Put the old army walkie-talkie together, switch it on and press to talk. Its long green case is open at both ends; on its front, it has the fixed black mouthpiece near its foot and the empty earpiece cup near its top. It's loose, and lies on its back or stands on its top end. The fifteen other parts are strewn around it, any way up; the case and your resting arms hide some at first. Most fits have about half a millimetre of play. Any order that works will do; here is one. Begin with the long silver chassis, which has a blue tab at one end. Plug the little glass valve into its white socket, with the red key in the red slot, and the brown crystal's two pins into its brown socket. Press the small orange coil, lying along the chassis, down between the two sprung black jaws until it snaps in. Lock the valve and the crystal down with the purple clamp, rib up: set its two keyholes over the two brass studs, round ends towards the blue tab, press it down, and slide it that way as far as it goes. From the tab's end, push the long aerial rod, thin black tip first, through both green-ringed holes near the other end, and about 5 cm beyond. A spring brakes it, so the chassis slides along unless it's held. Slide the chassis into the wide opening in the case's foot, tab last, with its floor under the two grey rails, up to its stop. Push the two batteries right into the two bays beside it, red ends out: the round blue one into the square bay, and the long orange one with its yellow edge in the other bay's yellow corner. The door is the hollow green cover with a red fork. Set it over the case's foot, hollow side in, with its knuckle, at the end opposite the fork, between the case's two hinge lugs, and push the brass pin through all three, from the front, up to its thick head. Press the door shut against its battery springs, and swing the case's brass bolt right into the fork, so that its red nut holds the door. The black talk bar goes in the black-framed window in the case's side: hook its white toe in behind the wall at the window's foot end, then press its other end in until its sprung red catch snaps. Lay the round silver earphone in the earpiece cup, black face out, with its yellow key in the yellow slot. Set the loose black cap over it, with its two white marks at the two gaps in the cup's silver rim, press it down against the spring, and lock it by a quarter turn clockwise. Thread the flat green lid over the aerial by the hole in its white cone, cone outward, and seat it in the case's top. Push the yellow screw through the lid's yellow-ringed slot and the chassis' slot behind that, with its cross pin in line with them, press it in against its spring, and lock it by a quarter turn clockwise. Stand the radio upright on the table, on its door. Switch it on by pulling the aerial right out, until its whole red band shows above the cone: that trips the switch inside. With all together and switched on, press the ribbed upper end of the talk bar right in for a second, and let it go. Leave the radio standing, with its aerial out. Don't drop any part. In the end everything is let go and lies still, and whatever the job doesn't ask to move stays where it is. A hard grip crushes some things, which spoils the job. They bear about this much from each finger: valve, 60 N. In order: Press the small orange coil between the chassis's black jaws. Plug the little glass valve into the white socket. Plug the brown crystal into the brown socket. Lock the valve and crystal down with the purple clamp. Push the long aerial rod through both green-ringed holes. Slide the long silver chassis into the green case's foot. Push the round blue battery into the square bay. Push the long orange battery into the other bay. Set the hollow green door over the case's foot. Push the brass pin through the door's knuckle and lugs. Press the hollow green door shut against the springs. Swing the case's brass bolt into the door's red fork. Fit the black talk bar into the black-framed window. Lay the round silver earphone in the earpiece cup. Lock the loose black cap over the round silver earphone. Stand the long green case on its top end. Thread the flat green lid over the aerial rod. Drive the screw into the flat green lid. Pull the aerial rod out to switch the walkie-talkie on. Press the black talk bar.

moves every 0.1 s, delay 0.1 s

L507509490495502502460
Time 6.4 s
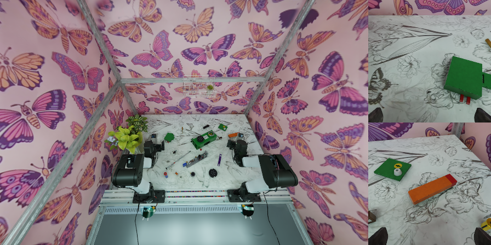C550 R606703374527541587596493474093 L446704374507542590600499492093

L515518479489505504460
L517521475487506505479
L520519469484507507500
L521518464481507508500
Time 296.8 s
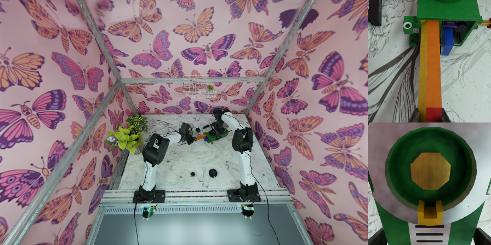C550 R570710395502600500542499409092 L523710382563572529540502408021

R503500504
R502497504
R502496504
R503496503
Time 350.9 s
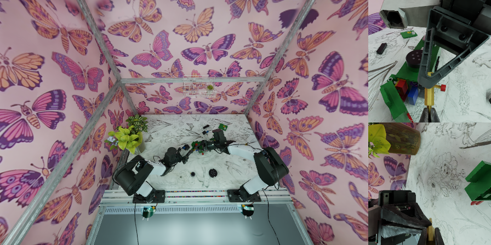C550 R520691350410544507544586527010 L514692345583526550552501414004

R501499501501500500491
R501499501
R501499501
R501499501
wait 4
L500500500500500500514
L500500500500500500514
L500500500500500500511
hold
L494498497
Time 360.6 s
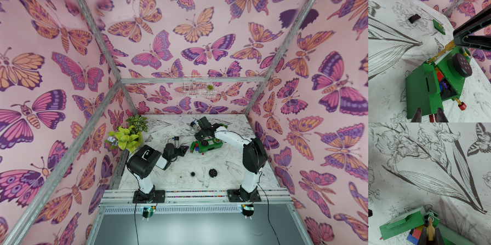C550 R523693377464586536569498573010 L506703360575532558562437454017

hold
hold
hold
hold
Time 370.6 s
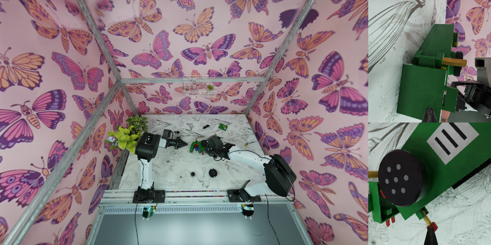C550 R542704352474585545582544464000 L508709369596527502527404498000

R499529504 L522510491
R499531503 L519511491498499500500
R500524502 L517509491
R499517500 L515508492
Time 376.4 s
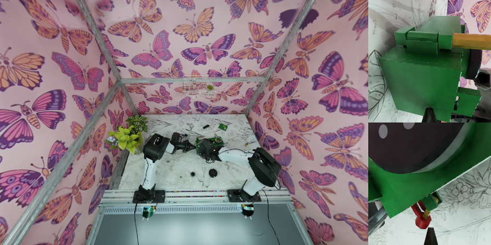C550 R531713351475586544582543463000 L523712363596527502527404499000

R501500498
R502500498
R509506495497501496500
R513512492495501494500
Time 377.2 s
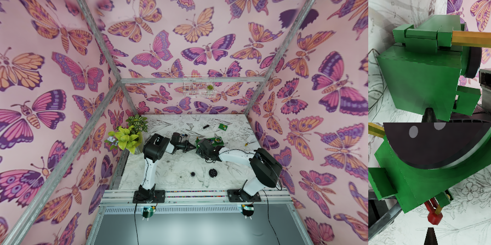C550 R530711351473585546582545464000 L523712363596527501527404499000

R505506498
R503505498
R502504499
R502504499
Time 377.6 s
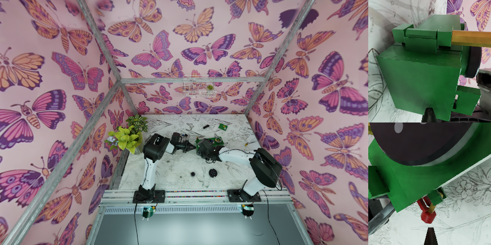C550 R530711350474586545582544464000 L523712363596527501527404499000

R505503498499502499500
R509502497499504500500 L501500500
R511500498500505500500 L501500500
R511498501501505501500 L502500501
R509494506502504502500 L503501501
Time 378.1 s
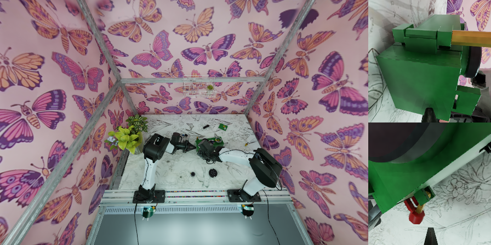C550 R533714349477587543582541461000 L523712363596527501527404499000

R508492510502503502500 L504501501
R504492509503502502500 L504500501
R502493508503501502500 L505500501
R501494508503500502500 L505500501
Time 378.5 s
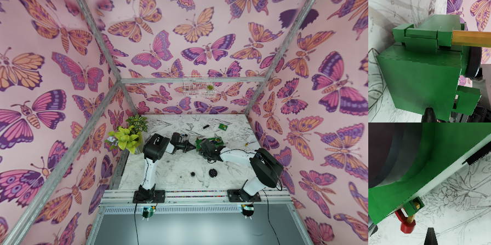C550 R536714350478587544581542458000 L523712363596527501527404500000

R501494509503500502500 L506500501
R500494508502499502500 L505501501
R497494505502499502500 L505501502
R496494504502498502500 L505500502
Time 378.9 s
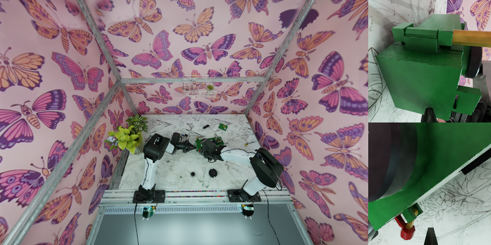C550 R537714352479587545580541457000 L523712362596526501526404500000

R495494503502498502500 L504500502
R495494503502498502500 L504500502
R495495503502499503500 L503500502
R496495503502499503500 L502501502
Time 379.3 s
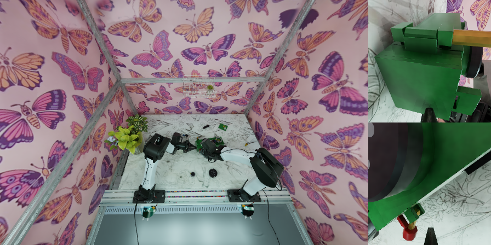C550 R537714352478587545581542459000 L524712362596526500526404500000

R497495502 L500500503
R499496501 L500500503
R500498500 L500500503
L500500502
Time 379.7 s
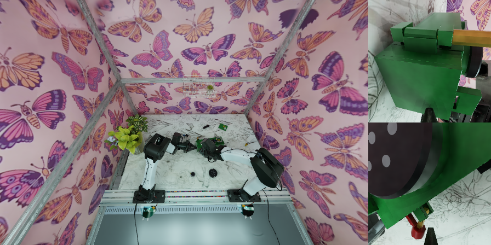C550 R536712353476585546580544460000 L524712362596526500526404500000

L499500502
R502501499 L499500502
R501501499
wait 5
L500500501
R500500500 L501500501
L502500501
L502500500
R498500498 L503500500
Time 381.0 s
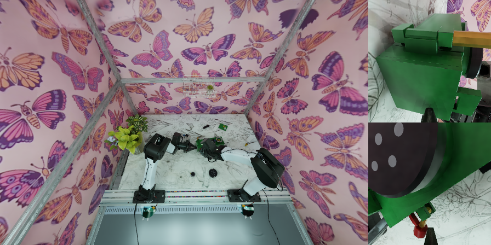C550 R536712353476585546580545460000 L524712363596527502527404500000

R496500496 L503501499
R495500497 L503500499
R495500498 L504500499
R494500500 L504500499
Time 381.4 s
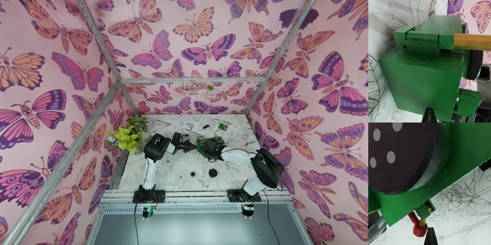C550 R535712352476585546580544460000 L525712363596527502527404500000

R494500502 L504500499
R494499505 L503500498
R494499508 L503500498
R493500510 L503500498
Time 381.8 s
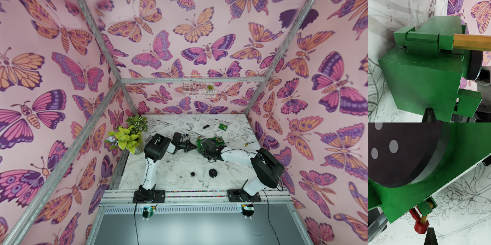C550 R535712352476586545580544460000 L525712364596527502527404500000

R493500511 L503500498
R492499511 L503500497
R492498510 L503500497
R492497510 L503500497
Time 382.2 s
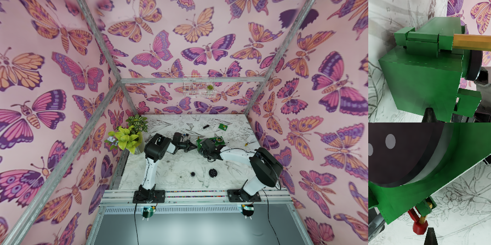C550 R535713352477587544581542459000 L525712364596527503527404499000

R492496510 L503500496
R492496510 L502500497
R491496510 L501500496
R491496510503500502500 L501500496
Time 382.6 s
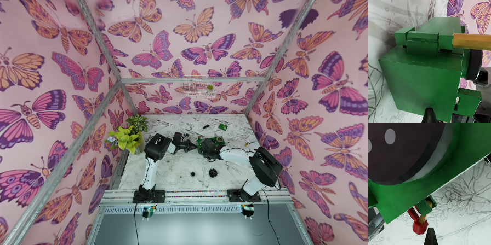C550 R535713352478587543581541459000 L526712364596527503527404499000

R492495509503500503500 L501500497
R493494508503500503500 L501500497
R494493507503500503500 L500500497
R494493507503500503500 L500500497
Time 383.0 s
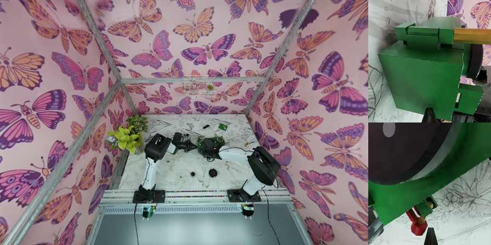C550 R535714353478588543581541458000 L526712364596527503527404499000

R494493506503500503500 L500500497
R494494505503500503500 L500500498
R495494504502500502500 L500500498
hold
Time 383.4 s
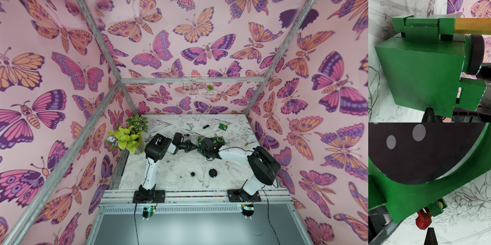C550 R531710357473583549578549461000 L527712362596527501527404499000

R509510489495500496500 L496501503
R514516484493500494500 L495501504
R500500500500500500500 L500500500500500500500
R500500500
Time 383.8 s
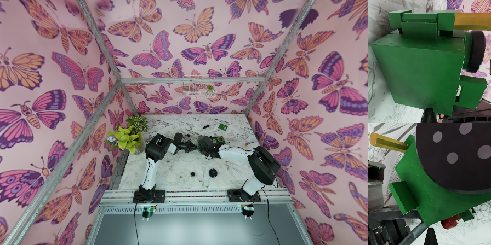C550 R530709358472582550578550462000 L527712362596526500526404499000

R499498501
hold
hold
hold
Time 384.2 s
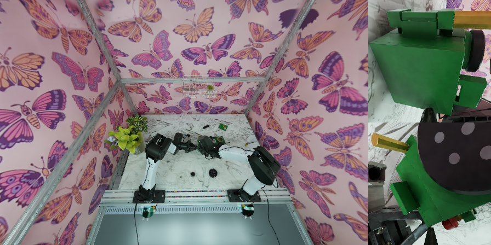C550 R529709359471581551577551462000 L527712362596526500526404499000

hold
R503489493 L489498502
R505477486500499499500 L479496502
R508464489501498498540 L472494502
R510455493502497497540 L468492502
R510461498501497496540 L473488500
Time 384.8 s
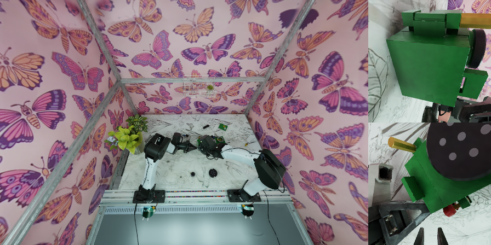C550 R531702357470580552577552464027 L523713362596527499527404500000

R511462502501496494540 L484487498
R513464504501495493540 L491489497
R515462507501494493526 L494493497
R516459509502493493510 L494493498
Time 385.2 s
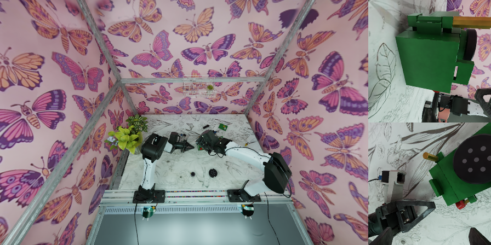C550 R532687360470579554580551469089 L519712362596526499526404500000

R515458510502491492500 L494492499
R513463509502491492500 L495492499
R515468514503488491500 L495493501
R517476519504486489500 L497495502
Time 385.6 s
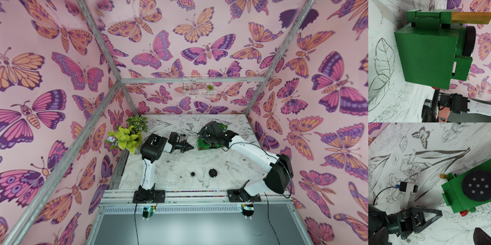C550 R535674365470577556583550476091 L518710362596526499526404499000

R514488514502488490500 L498499501
R513498520503485489500
R513505525504482487500
R516507535506481486500
